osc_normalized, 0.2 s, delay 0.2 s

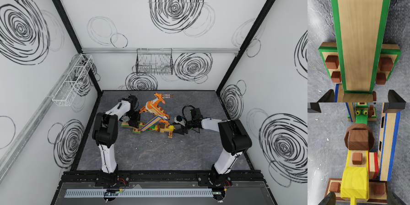R 317 -91 63, 8 86 -50, 100 -10 -2, 63. L 354 176 57, -5 -26 -97, 99 -11 -2, 65. Camera -126 65 886, 64 -1 -77, 0 -100 1

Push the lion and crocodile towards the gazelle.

[-0.020, -0.128, 0.079, -0.002, 0.000, -0.001, -0.40, 0.044, 0.030, 0.104, 0.004, -0.003, -0.005, -0.41]
